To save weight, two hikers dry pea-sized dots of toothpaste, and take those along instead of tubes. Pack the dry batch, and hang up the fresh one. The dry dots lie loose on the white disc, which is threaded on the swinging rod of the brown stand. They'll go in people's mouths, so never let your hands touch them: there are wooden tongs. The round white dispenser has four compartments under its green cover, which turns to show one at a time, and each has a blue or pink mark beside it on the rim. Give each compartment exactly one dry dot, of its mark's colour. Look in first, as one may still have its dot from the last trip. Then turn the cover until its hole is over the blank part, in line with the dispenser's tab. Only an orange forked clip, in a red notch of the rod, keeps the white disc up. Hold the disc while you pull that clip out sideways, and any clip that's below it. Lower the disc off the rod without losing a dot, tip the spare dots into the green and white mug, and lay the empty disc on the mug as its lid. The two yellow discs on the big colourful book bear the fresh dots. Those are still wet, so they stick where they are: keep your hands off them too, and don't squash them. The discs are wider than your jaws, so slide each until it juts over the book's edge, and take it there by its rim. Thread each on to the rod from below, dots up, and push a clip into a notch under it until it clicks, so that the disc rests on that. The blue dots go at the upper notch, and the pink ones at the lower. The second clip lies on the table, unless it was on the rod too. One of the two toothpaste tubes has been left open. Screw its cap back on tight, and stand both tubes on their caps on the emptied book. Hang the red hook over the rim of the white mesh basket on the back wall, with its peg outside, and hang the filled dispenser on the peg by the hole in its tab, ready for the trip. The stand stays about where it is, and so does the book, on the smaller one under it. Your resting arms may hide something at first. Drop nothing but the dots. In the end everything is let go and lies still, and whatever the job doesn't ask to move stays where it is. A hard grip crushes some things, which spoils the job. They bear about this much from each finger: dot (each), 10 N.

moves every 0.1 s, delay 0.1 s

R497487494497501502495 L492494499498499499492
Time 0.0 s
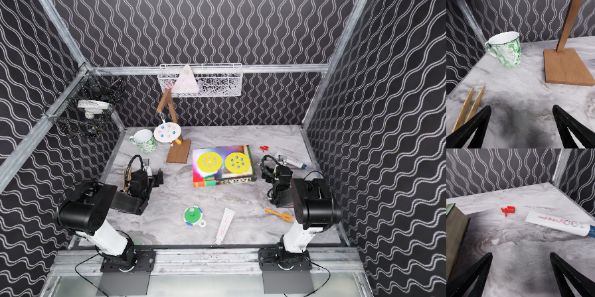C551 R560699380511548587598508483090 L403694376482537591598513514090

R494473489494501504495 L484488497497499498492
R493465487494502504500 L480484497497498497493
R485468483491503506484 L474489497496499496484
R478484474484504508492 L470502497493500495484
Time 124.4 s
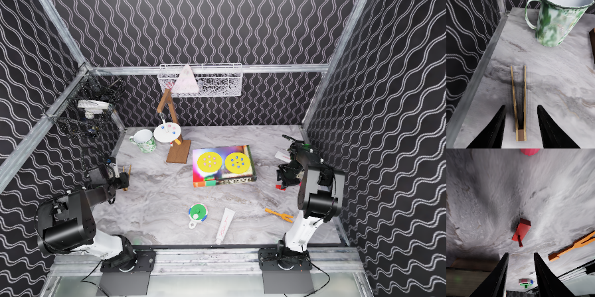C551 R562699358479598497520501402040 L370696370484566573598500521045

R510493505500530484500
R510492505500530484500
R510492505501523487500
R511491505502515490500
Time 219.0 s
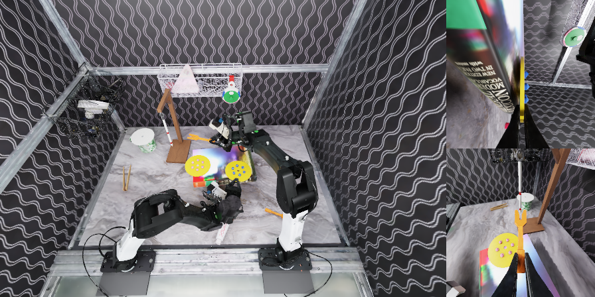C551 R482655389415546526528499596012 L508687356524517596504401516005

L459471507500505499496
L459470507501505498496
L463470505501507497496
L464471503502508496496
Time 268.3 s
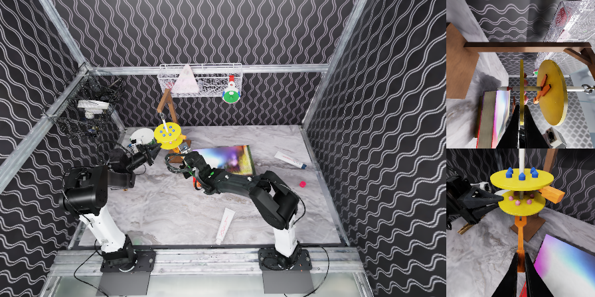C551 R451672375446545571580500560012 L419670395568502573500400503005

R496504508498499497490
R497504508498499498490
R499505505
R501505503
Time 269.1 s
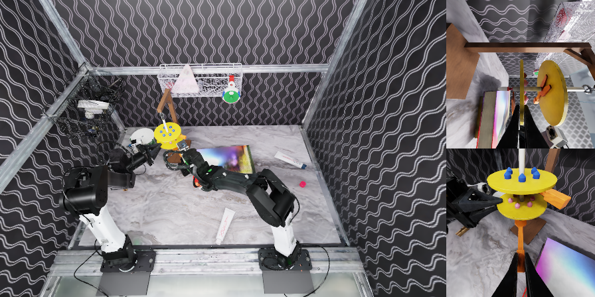C551 R449672377446546571580500561012 L419670395568502573500400503005

R501503501
R501503501
hold
hold
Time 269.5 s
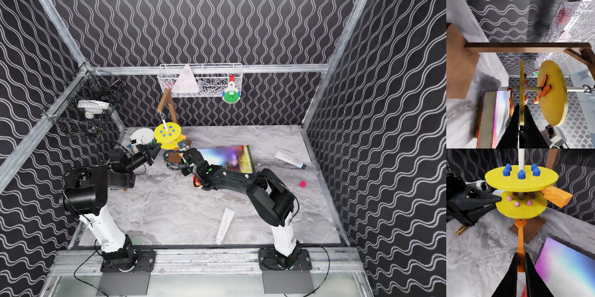C551 R450673378447547570579500561012 L419670395568502573500400503005

hold
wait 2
R497499504
R496499507
R495499509
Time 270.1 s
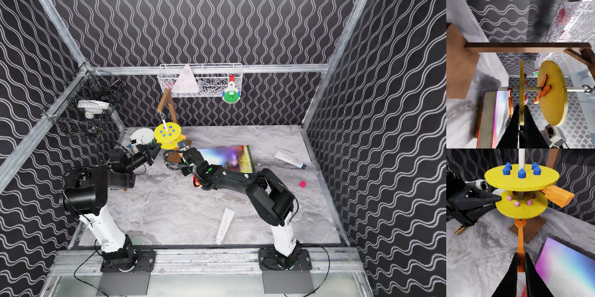C551 R449673378446547570579499561012 L419670395568502573500400503005

R498501506
R498501505
R497501505
R496501506
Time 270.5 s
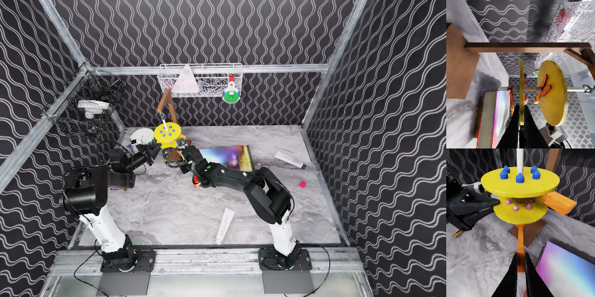C551 R448672381446547570579500561012 L419670395568502573500400503005

R496501506
R499502504
R500502502
R501502500
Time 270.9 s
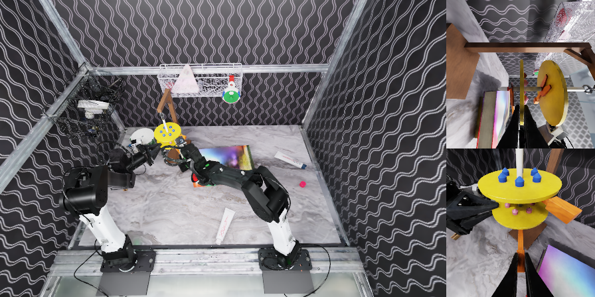C551 R447672383446547570579500561012 L419670395568502573500400503005

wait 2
R498501502
R495501505
R493500508
R494500509
R495501509
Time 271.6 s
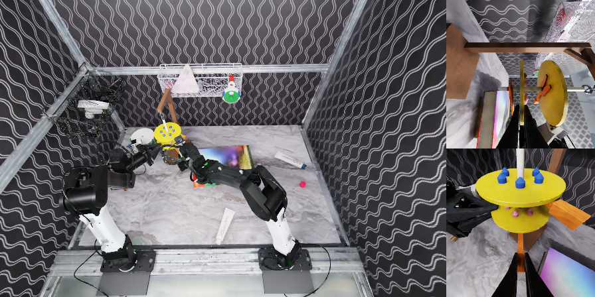C551 R445673384446547570579500561012 L419670395568502573500400503005

R495501508
R495500507
R496500506
R496500506
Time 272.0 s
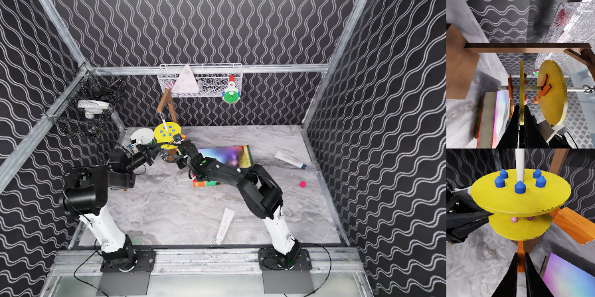C551 R443673387446547570579500561012 L419670395568502574500400503005

R496500507
R497500507 L502500499
R499501505 L504500498
R500501504 L504500497
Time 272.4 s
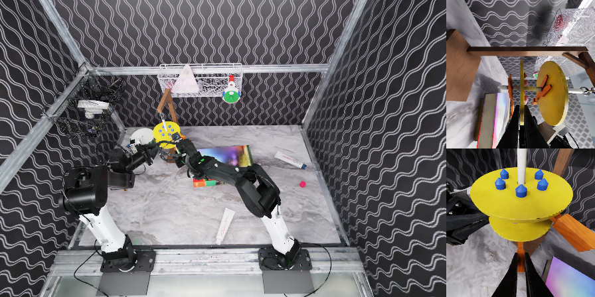C551 R441673388446548569578500562012 L417670396566502575500400503005

R501501503 L504500497
R501501503 L504500497
R502501503 L504500497
R502501503 L504500498
R502500503 L503500498
R501500502 L502500499
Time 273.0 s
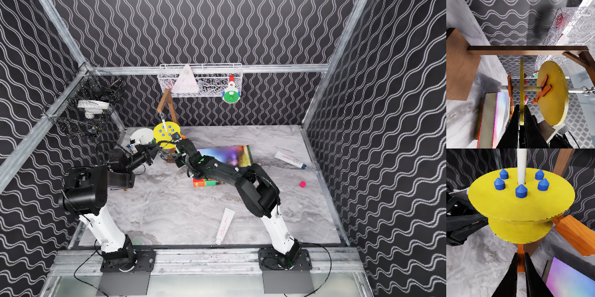C551 R441673388446548569578500562012 L418670395567502574500400503005

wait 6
R502500499 L501504500
R504500497 L501509500
R506501495 L501513500
R507501493 L500517500
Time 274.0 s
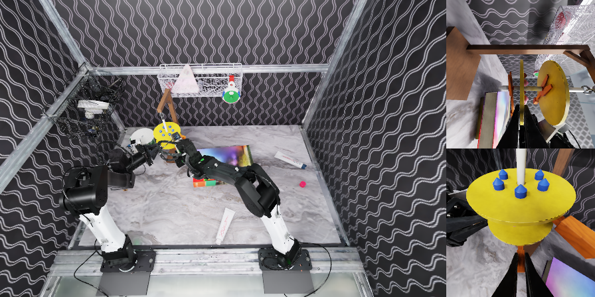C551 R441673388446548569579500562012 L418671395567502574500400503005

R507501493 L500512499
R507501493 L500506499
R506500492
R506500492
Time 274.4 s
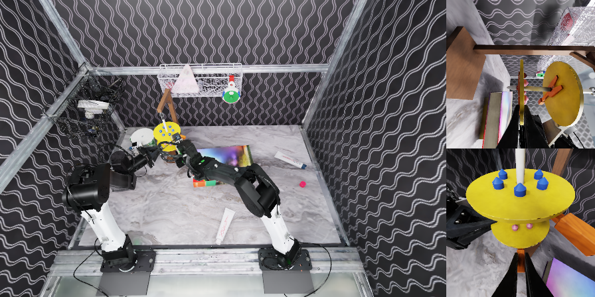C551 R442673389445546570579500562012 L418674395567503574500400504005

R507500492499500498524 L501500499501501500524
R507500492499500498524 L501500499501501500524
R505499493499500498518 L499500500501500500518
R502492495 L496501503
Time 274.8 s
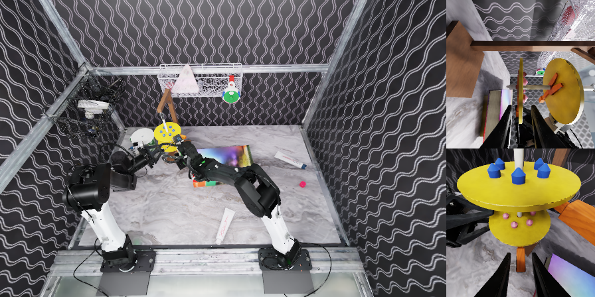C551 R443676387447549569579499561034 L420674394569502572500400503028

R499488497 L495501503499497500500
R498490497 L495501503499497500500
R507495487 L485500493499497500500
R516500476 L476501482
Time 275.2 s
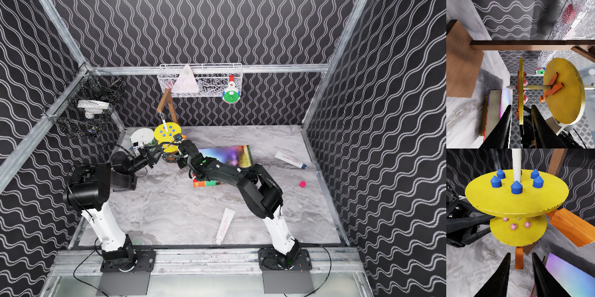C551 R444673387447548570579499561034 L419675394569502572500400503028

R527500471498500499500 L471499474
R529493474499500500500 L473490472503500502500
R520490482 L484483477505502502500
R524496486497500500517 L503486477505506506500
